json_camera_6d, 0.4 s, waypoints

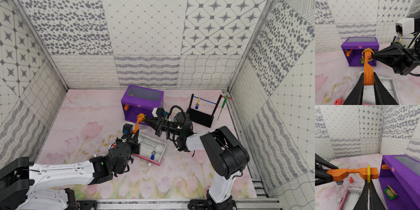R -53 75 826, -95 -24 22, 32 -74 59, 4. L -102 123 768, 25 -59 77, 97 21 -16, 21. Camera 884, 1 -63 -78
{"right": {"position": [-0.053, 0.075, 0.826], "rotation": [-0.019, -0.628, -0.778, 0.323, -0.740, 0.590], "gripper": 0.004}, "left": {"position": [-0.102, 0.123, 0.768], "rotation": [0.067, -0.779, -0.624, 0.965, 0.208, -0.156], "gripper": 0.021}}

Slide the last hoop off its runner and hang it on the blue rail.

{"right": {"position": [-0.044, 0.059, 0.839], "rotation": [-0.021, -0.630, -0.776, 0.447, -0.700, 0.557], "gripper": 0.000}, "left": {"position": [-0.102, 0.123, 0.768], "rotation": [0.067, -0.779, -0.624, 0.965, 0.209, -0.157], "gripper": 0.000}}
